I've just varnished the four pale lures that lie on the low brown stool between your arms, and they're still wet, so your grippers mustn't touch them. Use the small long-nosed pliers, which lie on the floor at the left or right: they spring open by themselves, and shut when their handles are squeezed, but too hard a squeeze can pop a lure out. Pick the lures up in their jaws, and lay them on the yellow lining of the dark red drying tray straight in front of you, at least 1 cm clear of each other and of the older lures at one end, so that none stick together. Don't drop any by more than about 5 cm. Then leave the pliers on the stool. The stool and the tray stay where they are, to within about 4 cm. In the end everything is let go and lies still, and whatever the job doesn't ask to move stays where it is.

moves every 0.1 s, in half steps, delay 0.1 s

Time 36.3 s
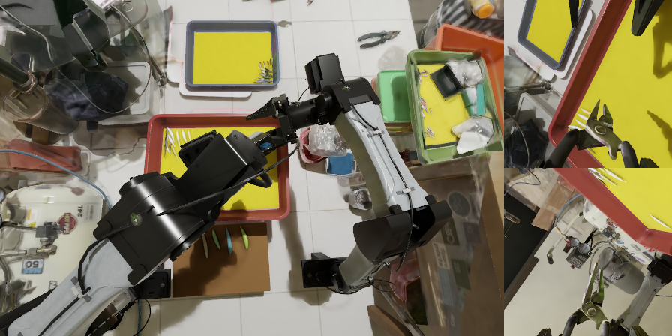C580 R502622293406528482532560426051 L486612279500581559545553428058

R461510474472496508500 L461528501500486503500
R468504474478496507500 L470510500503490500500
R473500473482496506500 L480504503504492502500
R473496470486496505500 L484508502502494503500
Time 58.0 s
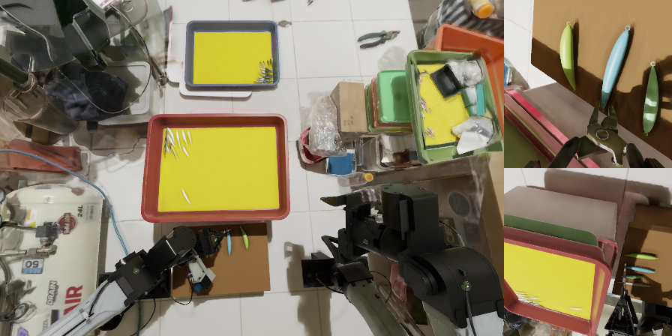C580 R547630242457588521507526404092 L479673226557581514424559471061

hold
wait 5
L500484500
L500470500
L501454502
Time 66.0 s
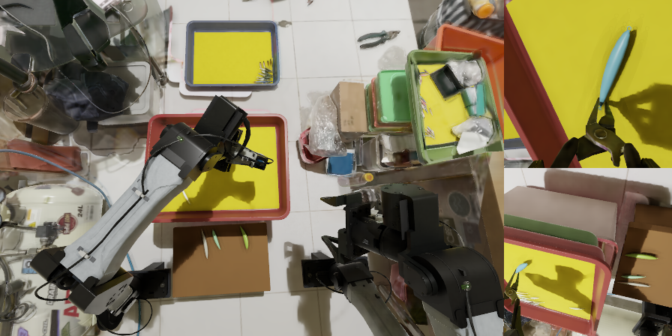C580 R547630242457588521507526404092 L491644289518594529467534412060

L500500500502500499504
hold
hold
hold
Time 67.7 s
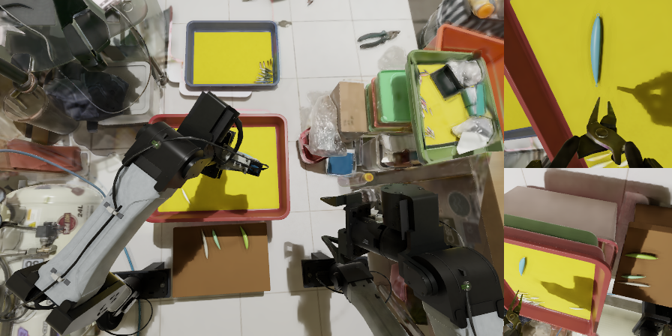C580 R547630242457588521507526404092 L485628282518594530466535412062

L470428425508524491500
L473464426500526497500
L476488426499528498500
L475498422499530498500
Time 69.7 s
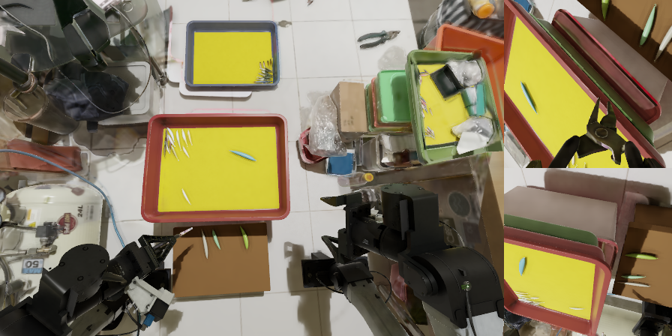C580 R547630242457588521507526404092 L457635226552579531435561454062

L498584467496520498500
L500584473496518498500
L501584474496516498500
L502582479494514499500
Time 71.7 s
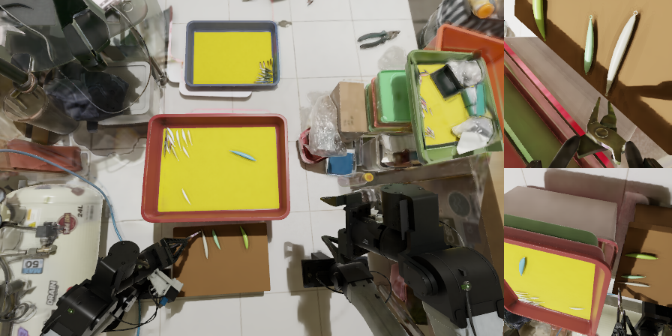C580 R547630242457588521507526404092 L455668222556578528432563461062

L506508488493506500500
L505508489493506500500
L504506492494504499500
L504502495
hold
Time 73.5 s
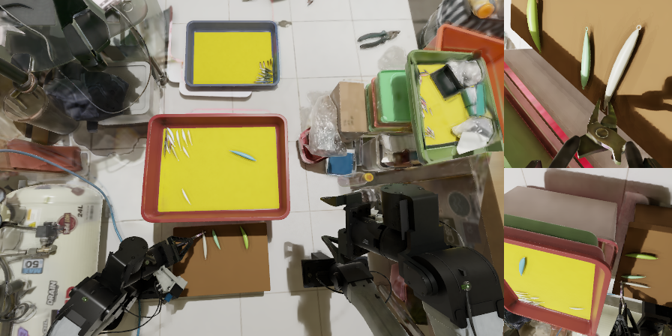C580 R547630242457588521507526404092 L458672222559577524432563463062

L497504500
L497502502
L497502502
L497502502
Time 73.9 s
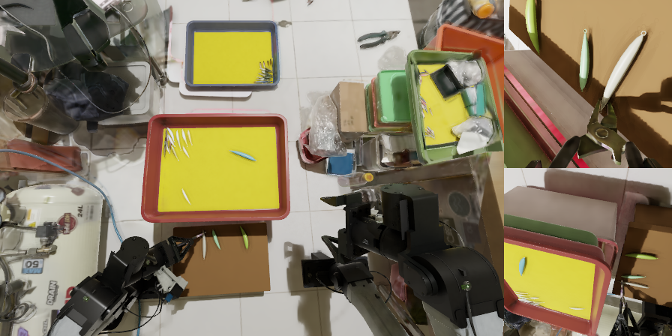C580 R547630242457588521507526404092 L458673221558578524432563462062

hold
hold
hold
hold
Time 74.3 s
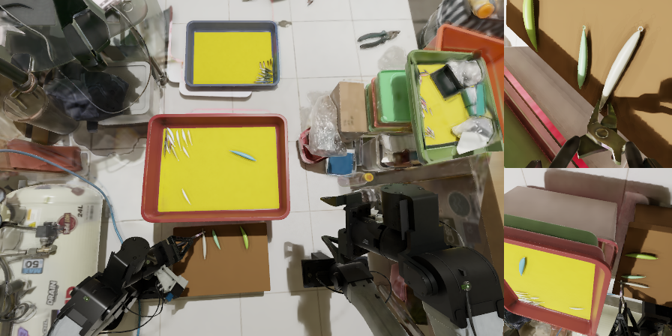C580 R547630242457588521507526404092 L457673222557578525432562461062

hold
L503500500
L506500498
L504500499
hold
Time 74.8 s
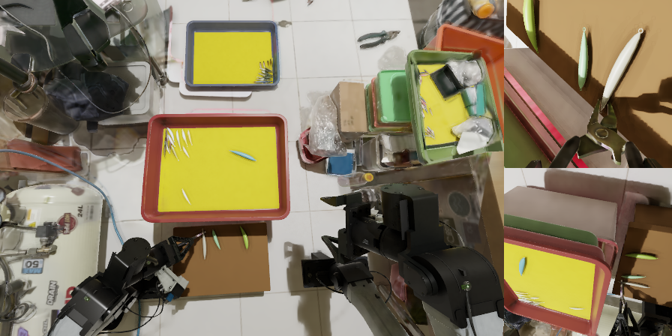C580 R547630242457588521507526404092 L458673221558578524432562462062

hold
hold
L501500502500498497493
L501500502500500497493
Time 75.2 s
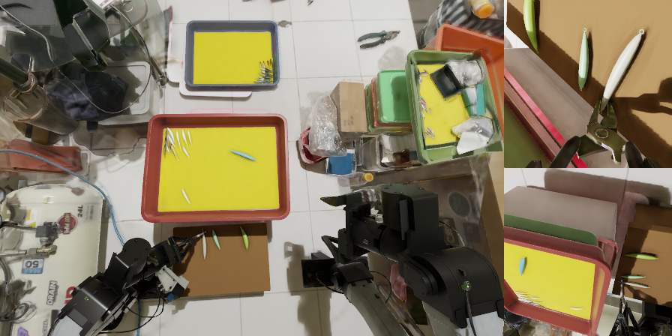C580 R547630242457588521507526404092 L458673221558578525432563461060

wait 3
L500500497500502500506
hold
L500484497
L500470497
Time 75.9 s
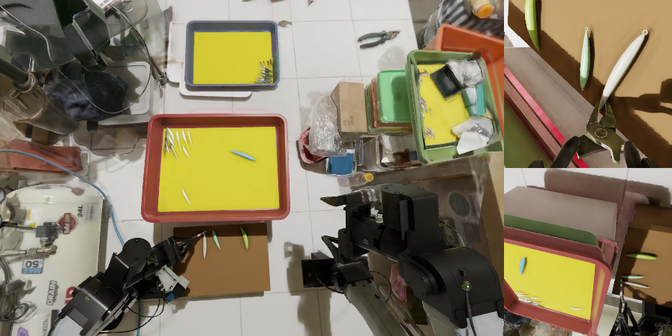C580 R547630242457588521507526404092 L458673221558578525432563461060

L502454499
L505440506
L509444513506500495500
L513450518510500493500
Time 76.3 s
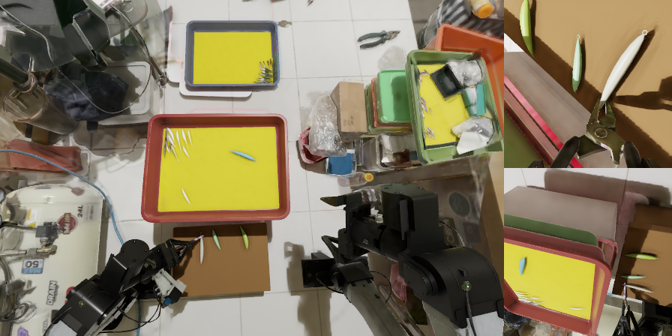C580 R547630242457588521507526404092 L457670219556580522431560459060

L509464513508500494500
L508468511506500495500
L508468511506500495500
L508468511506500495500
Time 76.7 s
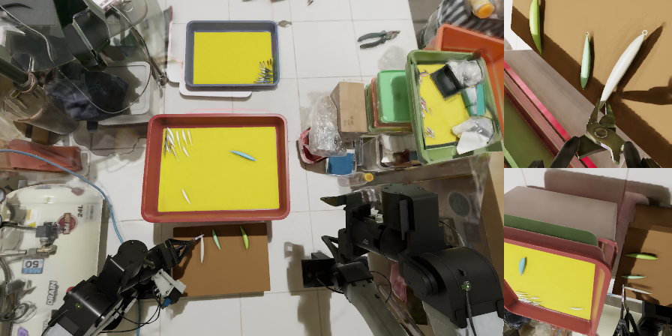C580 R547630242457588521507526404092 L457669220557579523431561460060

L507474510505500496500
L505484506
L502494503
hold
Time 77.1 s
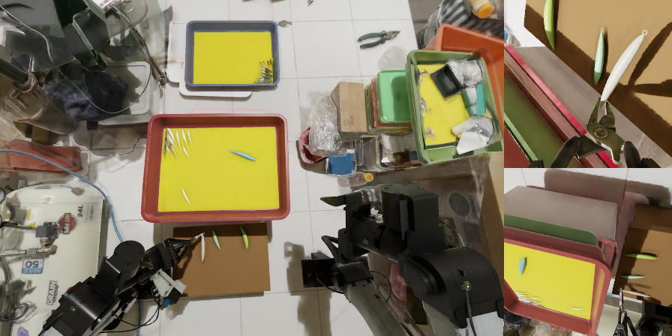C580 R547630242457588521507526404092 L458666221558578525432563462060

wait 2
L497460500
L493418498
L496378508503498498500
L497366517505496496500
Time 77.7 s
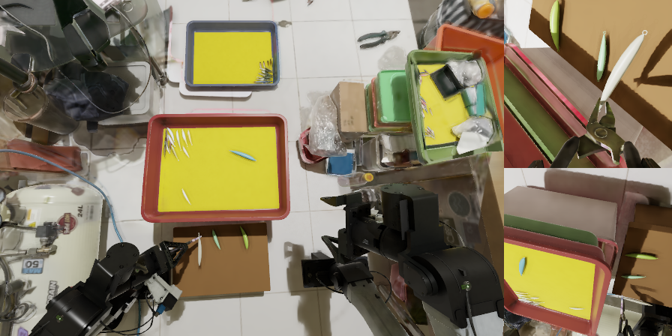C580 R547630242457588521507526404092 L457654220557579524432561460060

L501368524502492499500
L502374530498488501500
L510380547497482502500
L511388562494472505500
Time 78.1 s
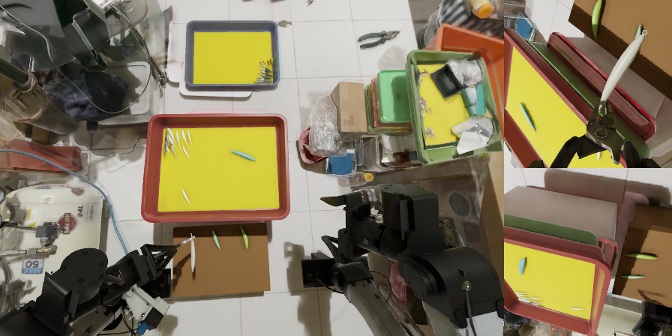C580 R547630242457588521507526404092 L458630224557578525434562458060

L517410584492462509500
L521428599488454511500
L522462601487452512500
L523484592488452511500
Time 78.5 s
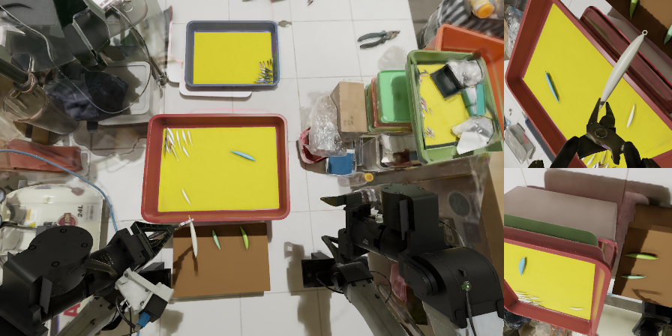C580 R547630242457588521507526404092 L462616237550581530440557445060

L517500574488458511500
L518504571492458509500
L521510576493458508500
L522520573493460510500
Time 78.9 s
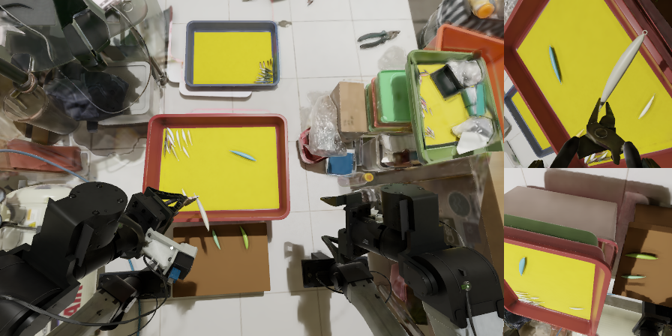C580 R547630242457588521507526404092 L467616251539586532450549428060

L526526575494462509500
L526530575496462508500
L528532576496462508500
L529540573494462509500
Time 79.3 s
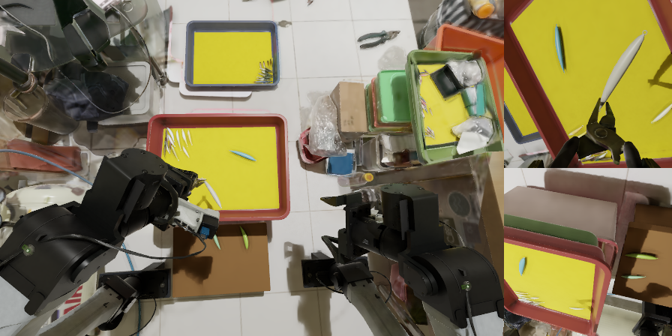C580 R547630242457588521507526404092 L473621263530590532461542418060

L532544571496462508500
L531548569496462508500
L519534550500470507500
L521536542500472507500
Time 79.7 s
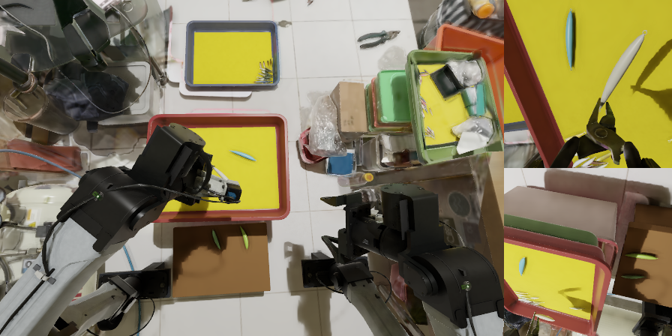C580 R547630242457588521507526404092 L478629273521593531473536411060

L523536535502474506500
L527542537502474506500
L521544532500476507500
L513530525502482506500
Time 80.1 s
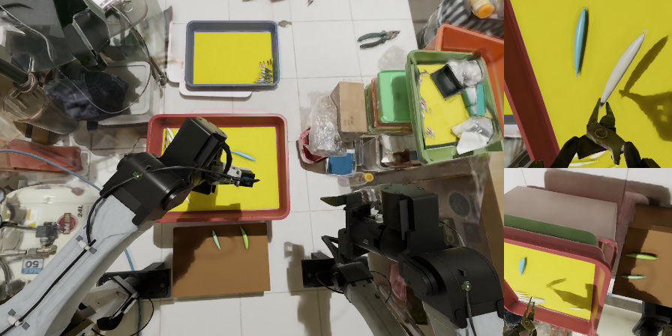C580 R547630242457588521507526404092 L483636277516594531482533407060

L509522516504486505500
L507518510505490504500
L508522507505492504500
L505528504504494505500
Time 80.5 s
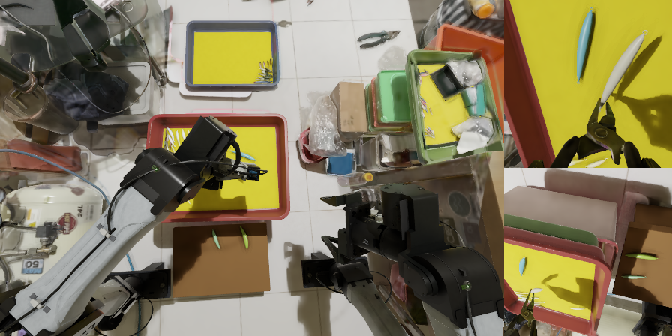C580 R547630242457588521507526404092 L485637278515594532486534407060

L499534498500494507500
L492542496497494510500
L489548495498496511500
L490548497498496511500
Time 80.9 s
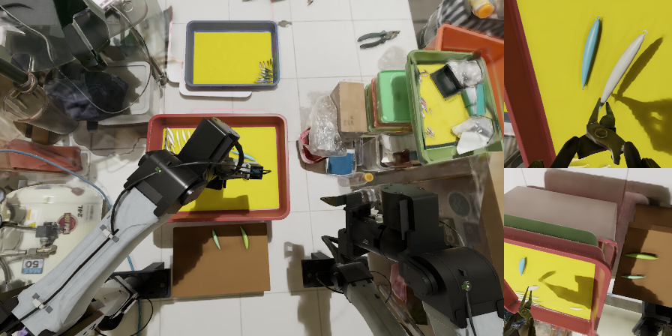C580 R547630242457588521507526404092 L486638279516593534488536407060

L489542495498496511500
L489534495499496508500
L490532497499496508500
L489530495497498510500
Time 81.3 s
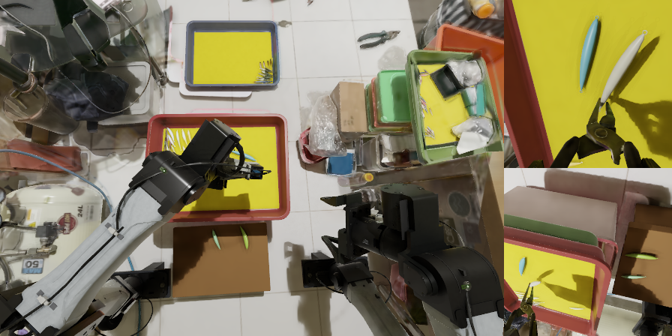C580 R547630242457588521507526404092 L486640279516593533488535407060

L489528495500498510500
L489528495500498510500
L490524497499498508500
L494512499
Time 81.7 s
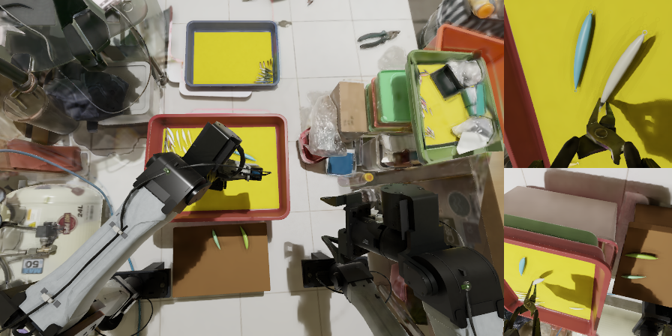C580 R547630242457588521507526404092 L485642278514593533487535407060

L496506501
L497504500
hold
hold
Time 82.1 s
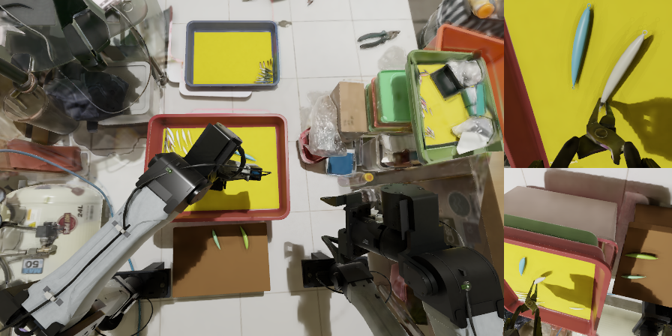C580 R547630242457588521507526404092 L485643278512594533488535407060

hold
L500502500500500500514
L500502500500500500505
hold
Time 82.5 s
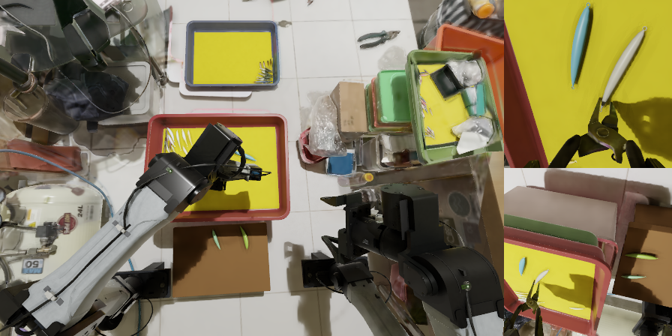C580 R547630242457588521507526404092 L485643278512594533487534407069

hold
hold
hold
hold
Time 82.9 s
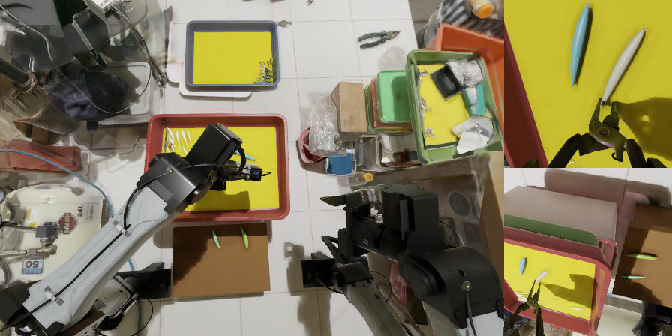C580 R547630242457588521507526404092 L485643278512594533487534407066

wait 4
L500494500
L501486502
L501486502
L502486503
L504484505
L504484505
L504484505
L504484505
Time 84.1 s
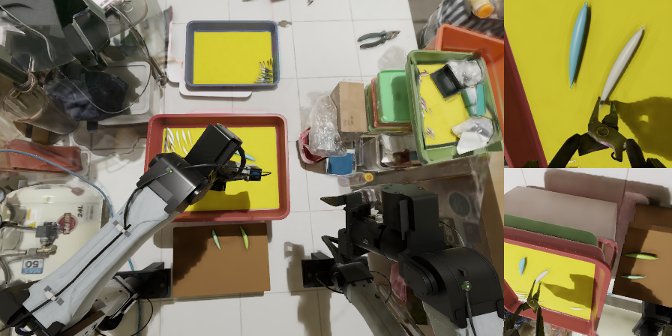C580 R547630242457588521507526404092 L484643278511594532487534407066

L504486505
L504486505
L502490503
L501494502
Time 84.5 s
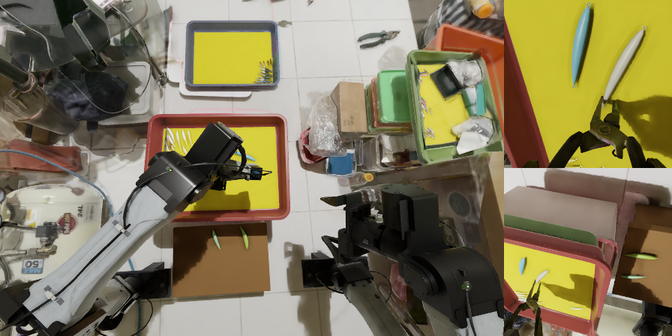C580 R547630242457588521507526404092 L485642279511594533487534407066

hold
hold
hold
L500498500500500500494
L500498500500500500494
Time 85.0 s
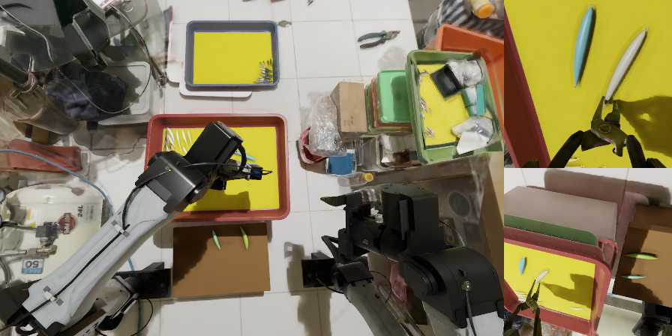C580 R547630242457588521507526404092 L485642279511594533487535407063

hold
hold
hold
hold
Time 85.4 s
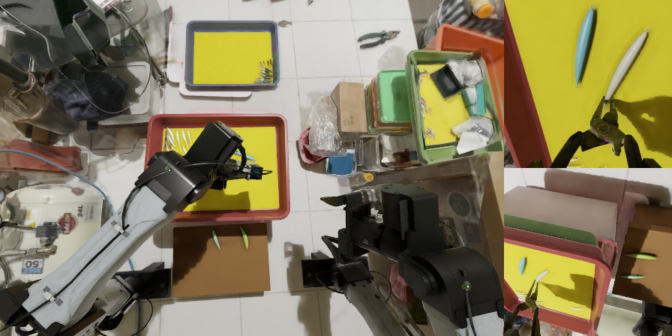C580 R547630242457588521507526404092 L485642279511594533487535407061

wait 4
L497494500
L496488498
L493482498
L494478499
L497480500
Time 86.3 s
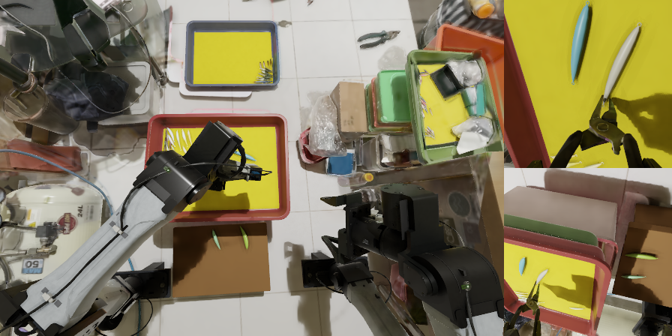C580 R547630242457588521507526404092 L484641278510594532487533407061

L501482502
L501486502
L500486500
L500488500
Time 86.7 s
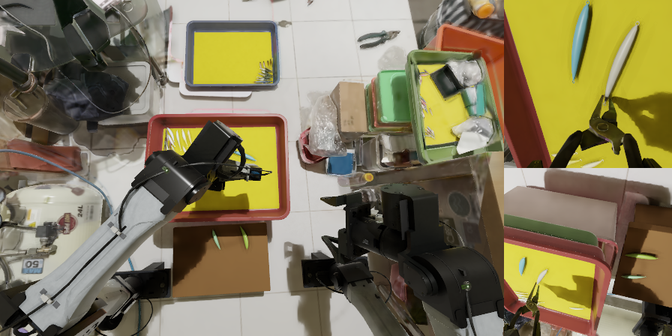C580 R547630242457588521507526404092 L484640278510594532487533407061

L500488500
L500488500
L500488500
L500488500
L500488500
L502488499
L502492499
L500496500
hold
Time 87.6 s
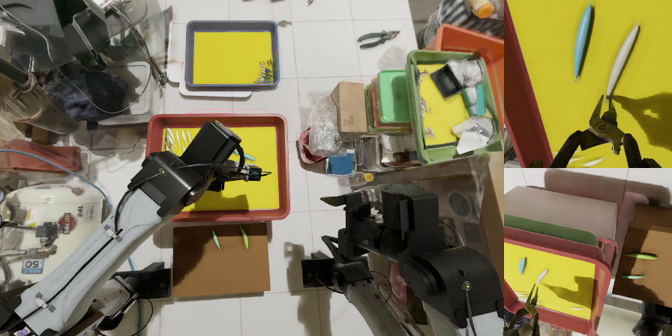C580 R547630242457588521507526404092 L484639278511594533487534407061

hold
hold
R486498515502494509495 L500484500
R472496533502488516495 L500466500502496499500
R453492551502480526490 L501450502504492499492
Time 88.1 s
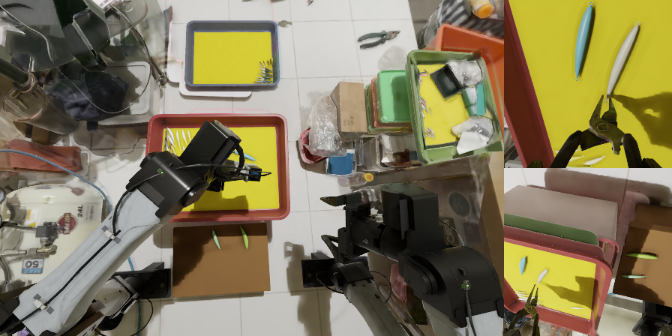C580 R546630244455586522508528404088 L484636277512594533487535407061

R442486560502474533490 L500448503506488501492
R452480545504478529490 L496468505504486502500
R449472545508476531490 L496472508507480502500
R441466555512474536490 L494472505506476505500
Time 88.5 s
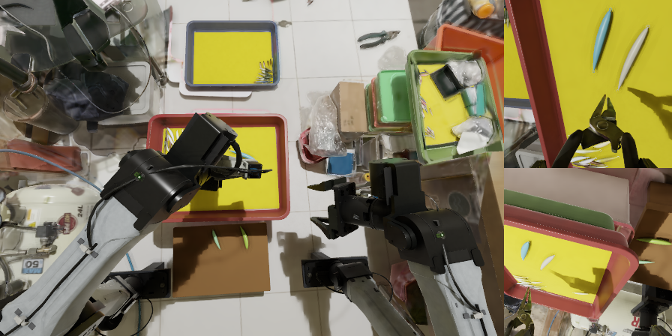C580 R540631251444582514513525404074 L484627278513592537492538408057

R451472548508478531490 L496480505506478505507
R449474545506478532490 L497488510509474506500
R443468554509476536490 L494498509507470510500
R450470547508478531490 L496502508506474508500
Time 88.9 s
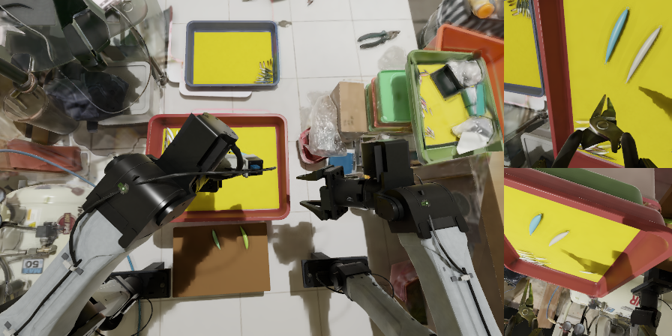C580 R532629261430571509519530407057 L483618277509590543501543410057

R446474545506476532494 L497502512508472507500
R438468551510474537500 L494508512507470510500
R446470545509476533500 L497510512507474510500
R441474541506474535500 L498514514507474510500
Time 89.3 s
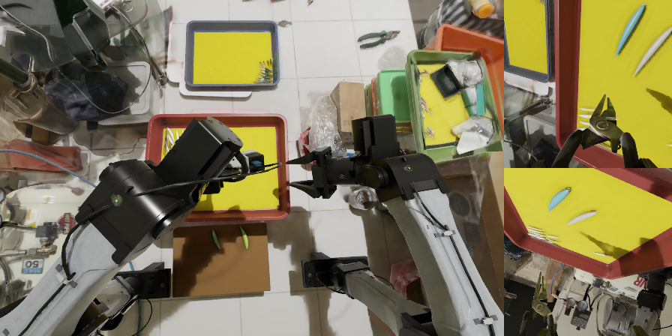C580 R525629270421561503522534409051 L482614277505587549511549413057

R434468546508472538500 L495516514507472510500
R441470538509476533500 L498518514505476511500
R438472538508474534500 L498518514506476508500
R430468544508472538500 L498520514506476508500
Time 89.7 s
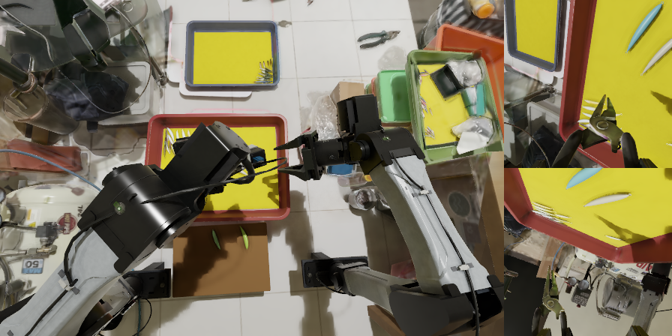C580 R518627278413550496526538411051 L482612278500585553519552417057

R438472538508474534500 L497522512504480509500
R436476535506474535500 L498524511503484510500
R433470537507474537500 L501528512500490510500
R436472532508476534500 L503528510498492511500
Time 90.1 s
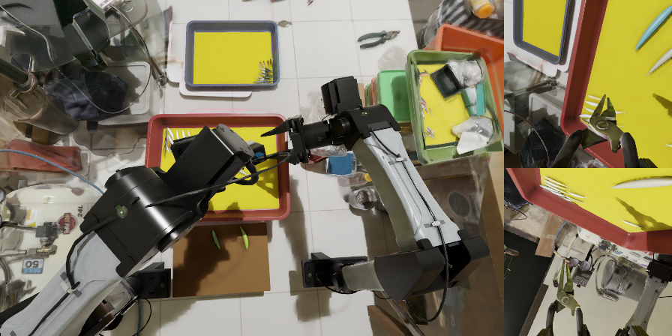C580 R511626285409539488529543415051 L481611278497583555524554419057

R437480519504480529500 L503530510498494511500
R441482511503484525500 L503530510498494511500
R443480507502486523500 L503526508497496510500
R452484503499488518500 L501516504499498506500
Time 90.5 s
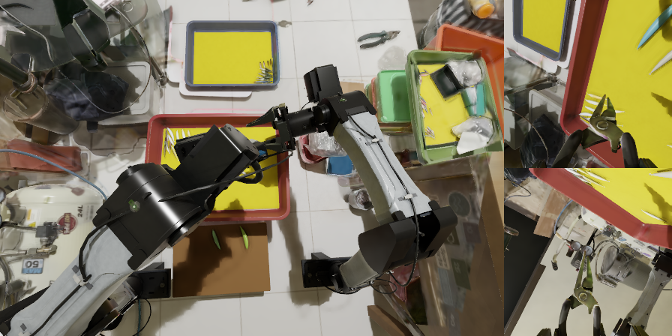C580 R502625290406528482531551420051 L482614279493584554524554420057

R460490497495490514500 L498506501
R464492494494494509500
R467492492493494508500
R469496485489496505500
